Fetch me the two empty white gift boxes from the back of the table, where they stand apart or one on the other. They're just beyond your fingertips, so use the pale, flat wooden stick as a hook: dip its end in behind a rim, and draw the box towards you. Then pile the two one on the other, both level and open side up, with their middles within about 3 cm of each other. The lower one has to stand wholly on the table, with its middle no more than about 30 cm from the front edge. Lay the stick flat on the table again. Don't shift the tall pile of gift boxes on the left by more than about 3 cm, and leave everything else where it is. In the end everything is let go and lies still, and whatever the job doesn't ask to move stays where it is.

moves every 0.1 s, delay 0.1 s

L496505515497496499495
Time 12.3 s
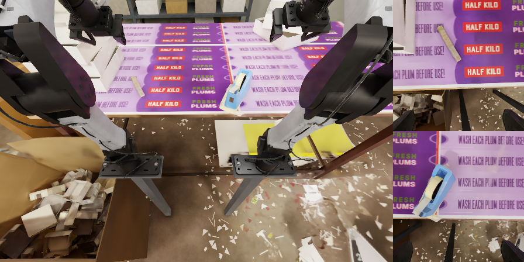C554 R563561378498589545600501502093 L430563380505590544600496499092

L491511530494493498495
L485520550491488496489
L481522561491484496492
L480527564491482497488
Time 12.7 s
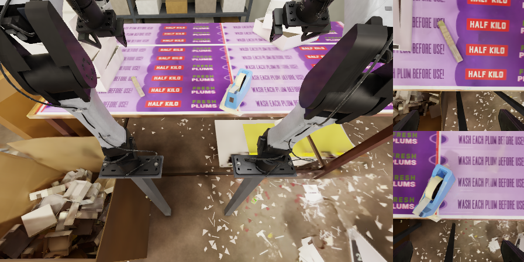C554 R563561378498589545600501502093 L427571390506594533599492506082

L480532564491481498492
L481539559492480499489
L482544556492480499492
L484549551492481500489
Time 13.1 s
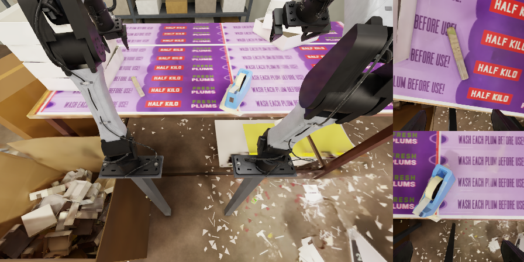C554 R563561378498589545600501502093 L420586409504598519596491526067

L486553548492482501493
L488555539492483502491
L489553534493484502494
L491538525496487502495
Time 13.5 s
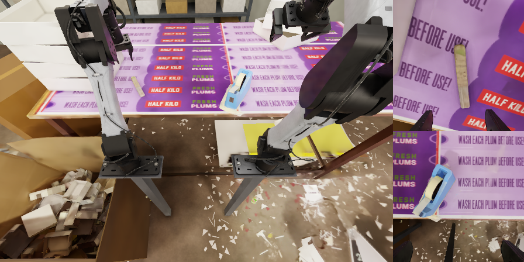C554 R563561378498589545600501502093 L415608423503600506590495543055

L493525520499490503500
L496508513501494502500
L497497510503496502500
L498494508503498502500
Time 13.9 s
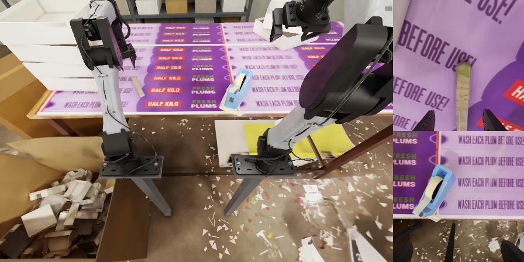C554 R563561378498589545600501502093 L413618427502600501586498551051

L498495507503499502500
L499495507503500502500
L499496506
L499496505
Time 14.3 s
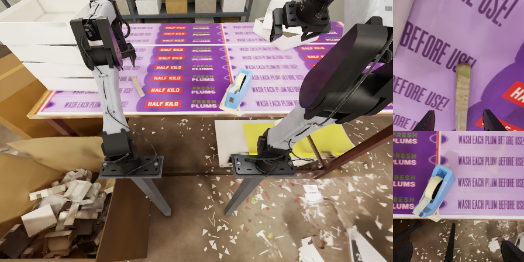C554 R563561378498589545600501502093 L413617428501600502585498552051

L499498503
hold
L500502500
L500502500
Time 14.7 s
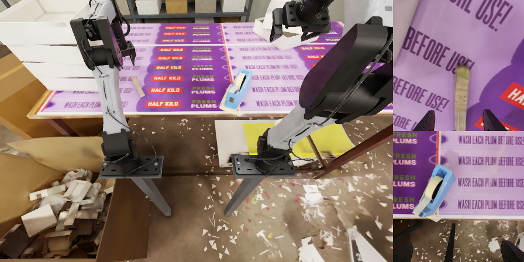C554 R563561378498589545600501502093 L413616429500600504585498552051

hold
hold
hold
hold
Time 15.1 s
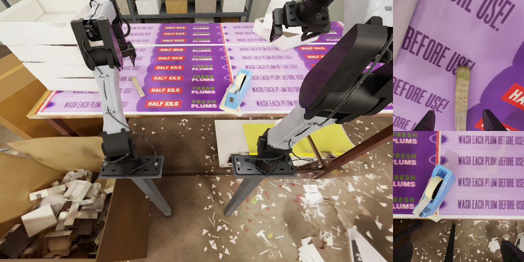C554 R563561378498589545600501502093 L413617429500600503585499552051

hold
L501510500
L502521501
L503535498497501499500
L504539494495502498500
L503537495494502497493
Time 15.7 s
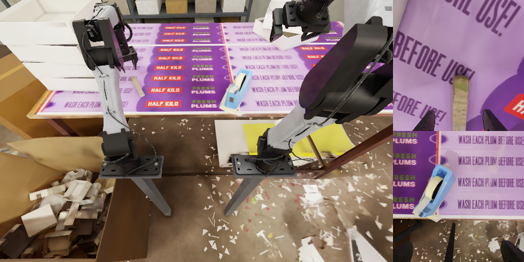C554 R563561378498589545600501502093 L413623431500600504586498552051

L503539493490502495493
L503533493490502495495
L503521497494502495500
L502505502499502496500
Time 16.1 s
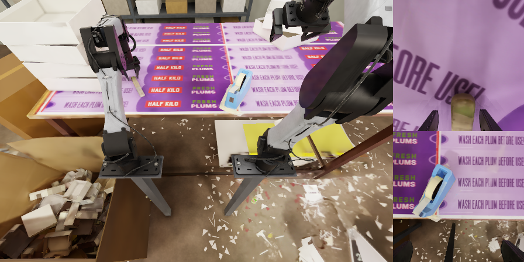C554 R563561378498589545600501502093 L413635429502600495586501551044

L502500502500501497500
L502502500500501497500
L502502500
L503502499
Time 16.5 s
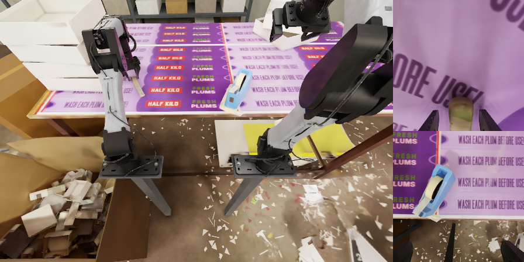C554 R563561378498589545600501502093 L413635430502600495586501551043

L503502499
L502502499
L502502498
L501502498
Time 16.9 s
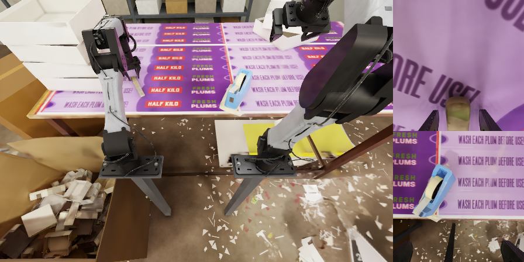C554 R563561378498589545600501502093 L414635430504600495586499550043

L500502498
L499502498
L499502498
L499502498
L499502498499500500460
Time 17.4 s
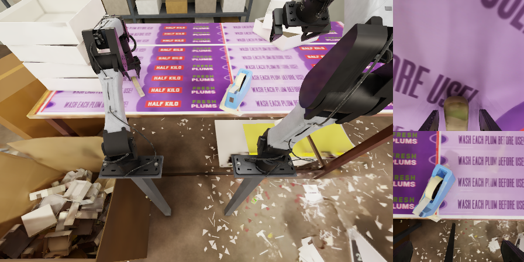C554 R563561378498589545600501502093 L414635430505600495587498550043

L499502498499500500460
L499502498499500500478
L499502499499500500478
L499502499499500500478
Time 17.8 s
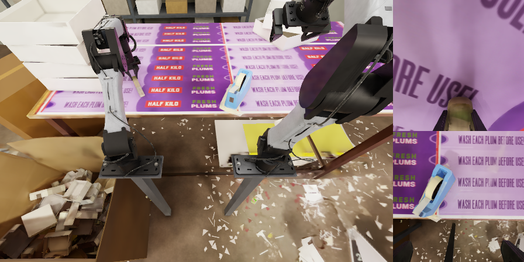C554 R563561378498589545600501502093 L414635430505600495587498550023

L501491491
L502480484500500501490
L504461471501500501490
L505441467504500502490
R499500501 L506422472510499504490
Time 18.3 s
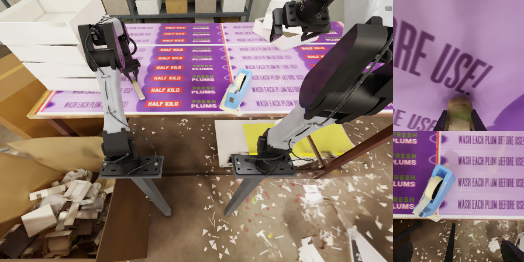C554 R563561378498589545600501502093 L416634421506599488587500550023

R499500502501501501500 L508410478516498506490
R494501511504505506500 L519417491522493509490
R488503519508509511500 L529430502526489511490
R476504530512515521491 L545445516532482510490
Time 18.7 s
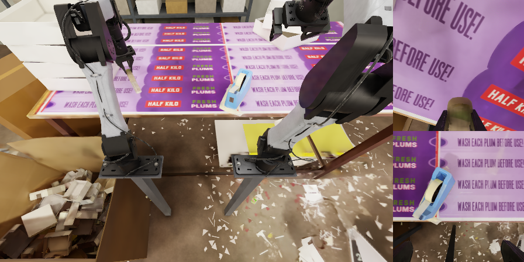C554 R563561380498588548600503500093 L419612415502600502586497552023

R467504534515519529491 L554452522536477507490
R458502533515521537490 L556451518539473501490
R454502529513521543494 L554448512540470495490
R451500524510519547491 L551444502540470488490
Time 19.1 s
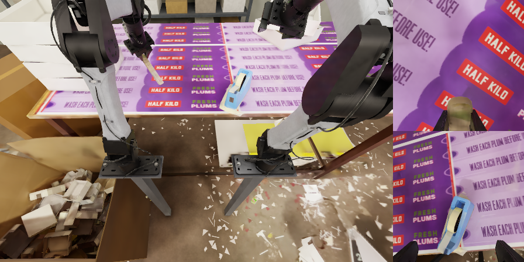C554 R554563394487575565595528487081 L439601423492592539578481559023

R449500519508517550493 L549441497541470482490
R448499512504513552491 L546441488539473475490
R447498506501510553494 L543441483537475471490
R447497499498506554491 L538443475534477466490
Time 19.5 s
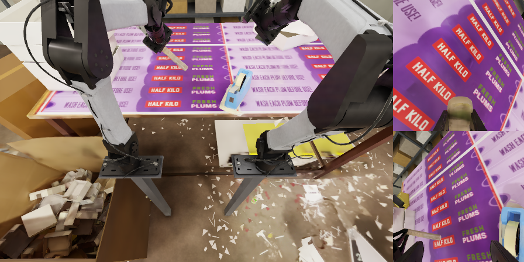C554 R539563403467554577569569481069 L459588424494569572558444559023

R446497494495503554493 L535444472533479463490
R450497488492499551492 L527448468529482461490
R454497484490497548495 L521451467526485461490
R465498484490496537500 L511460472520488468490
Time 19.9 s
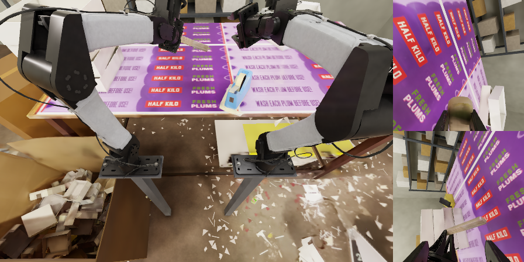C554 R523562404447531579526595481059 L474575417502542591526412540023

R474498485491496528500 L505467478515490475490
R485497490494497518500 L499476486509492484490
R492496492496498510500 L496480491507494489490
R495495494498498506500 L495481494506496493490
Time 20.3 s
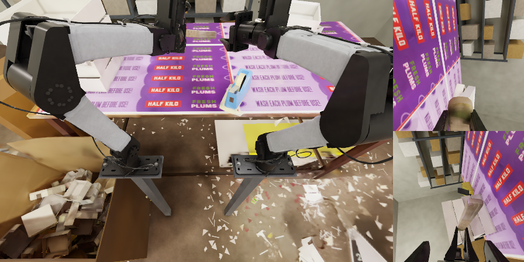C554 R517562401439522576501596473058 L478571412502531595504405531023

R496494495500498503500 L496481494506497494490
R496495495501498502500 L496480494505498495490
R496495495 L497480494505498495490
R497496496 L497483495505498496490
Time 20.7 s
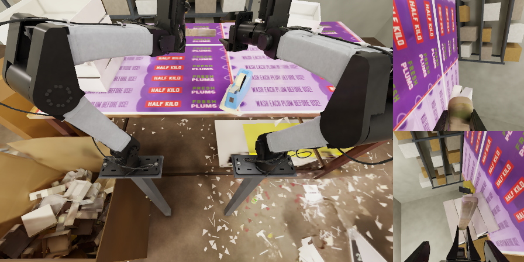C554 R516562401438521576498596471058 L477569411501529596501404529023

R498498498 L499489497503499498490
L500496499
hold
hold
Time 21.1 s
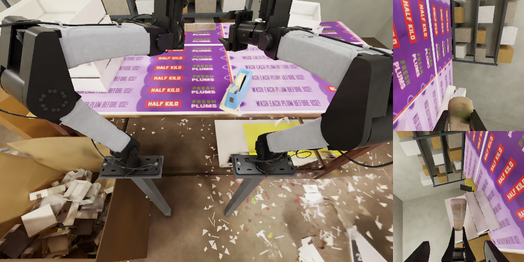C554 R516561400437520575498596472058 L477566410501525597498403525023

hold
hold
hold
R494501509
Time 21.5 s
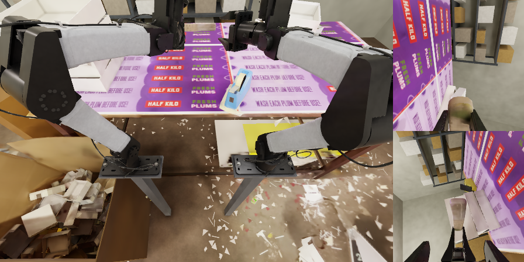C554 R516561400437520575498596472058 L477566410501525597498403525023

R487503517500499500500
R480507529499498500495
R477506537499499501495
R479497537501500501489
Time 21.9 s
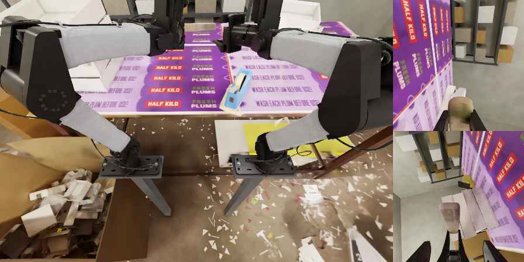C554 R510565404434521572499596471054 L477566410501525597498403525023

R482491534502501501491
R489488526503502501491
R494489521503503500495
R499490515502504500500 L502500500
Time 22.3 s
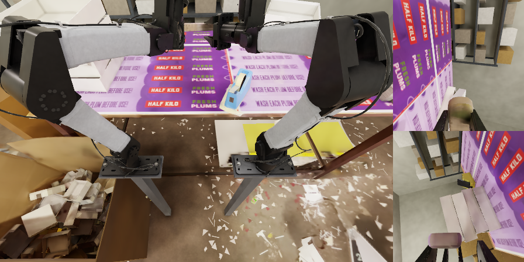C554 R503567412432521570499595470042 L476566410500525597498403525023

R500489512502504500500
R502489510502503500500
R502488510502503500500
R502488510502503500500
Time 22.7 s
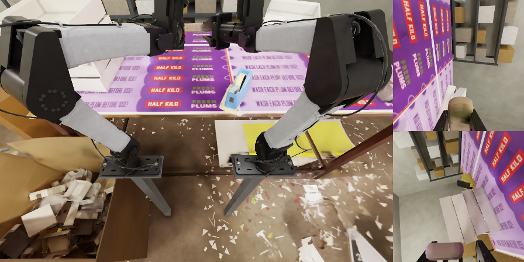C554 R503567412432521570499595470041 L477566410501526597498403526023

R502489510502503500500
R502493507
R502498504
R501500503
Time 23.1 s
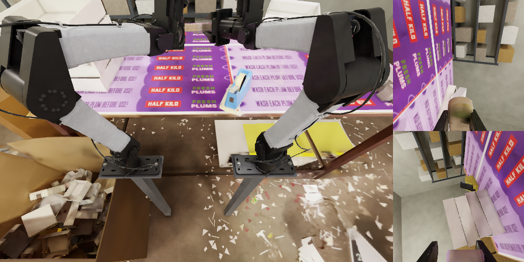C554 R503565414433520572498596472041 L477566410501526597498403526023

hold
hold
hold
hold
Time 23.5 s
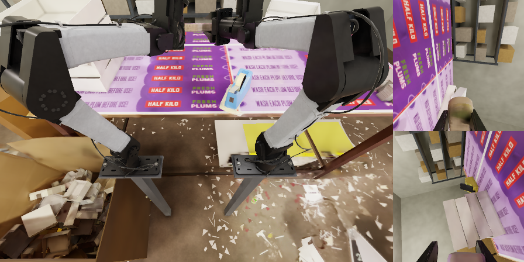C554 R503565415434520572498596472041 L477566410501526597498403526023

R500500500500500500460
R500500499500500500460
R500497500502500501477
R500497500501500501477
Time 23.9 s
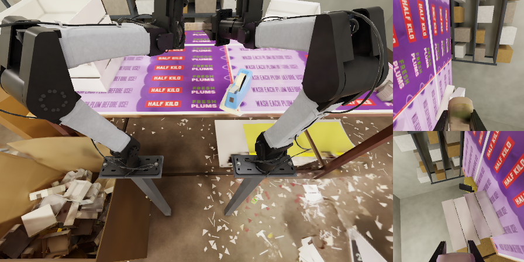C554 R503565415434521572499596471024 L477565410501525597498403525023

R500498500501500501477
R500498500
R500498500
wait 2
L500502500
L500502500
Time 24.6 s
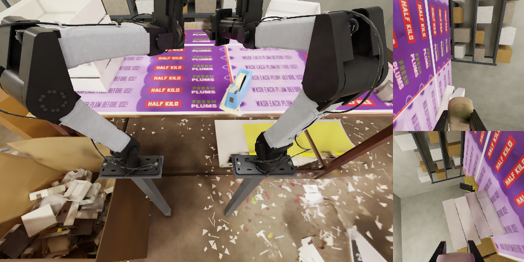C554 R503565415434520572498596471024 L477565410501524597498403524023

L500503500
L501503500
L501503500
L500503500
L500502500
L501502500
L501502500
L500502500500500499523
L500502500500500499523
L500502500499500500518
R500505498
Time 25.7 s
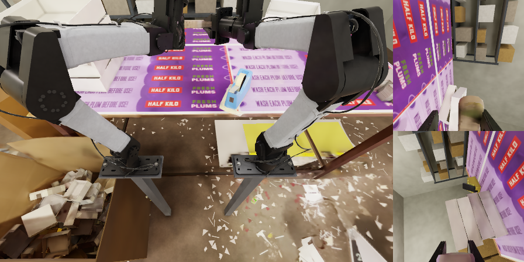C554 R503564416434518573497596474024 L477566410501526597499403526044

R500504498
R500504498
R504501504501500497490 L499495485
R507499510504501495490 L499491470
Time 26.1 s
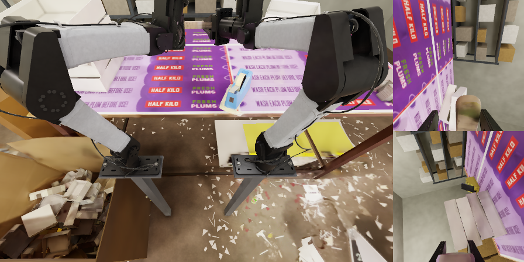C554 R503564415434519573497596472024 L477566410502527596499404527045

R518495526509505489490 L497484452
R530492543514508484490 L492477444504497498500
R542490558518511478490 L489480454504496498500
R549489564521513473490 L488486468503494498500
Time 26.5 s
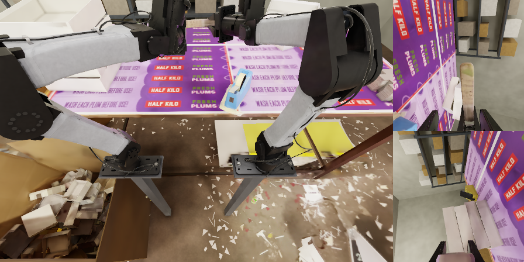C554 R508564423440520577505598479024 L480562395506527596500404527045

R554489564521513470490 L489495484502494499500
R558490562521514468490 L491499493501495500500
R562492559519514467490 L492500497501496500500
R564495556517514466490 L493500498501497500500
